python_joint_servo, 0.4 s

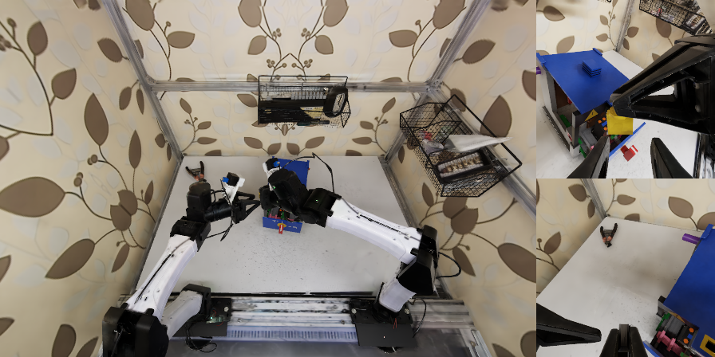R joints 58 99 93 -30 16 28, 308 94 291, 66 52 -54, 47 -85 -25, 7. L joints -11 58 43 -6 48 -1, 278 126 274, 47 -85 -24, -79 -52 31, 37. Camera -127 70 889, 63 1 -78, 1 -100 -1
right.servo_j([1.011, 1.721, 1.626, -0.518, 0.275, 0.493])
right.gripper.move(0.007)
left.servo_j([-0.191, 1.012, 0.743, -0.111, 0.846, -0.025])
left.gripper.move(0.037)

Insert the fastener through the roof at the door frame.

right.servo_j([1.012, 1.715, 1.628, -0.520, 0.262, 0.495])
right.gripper.move(0.000)
left.servo_j([-0.127, 0.967, 0.744, -0.206, 0.877, 0.016])
left.gripper.move(0.038)
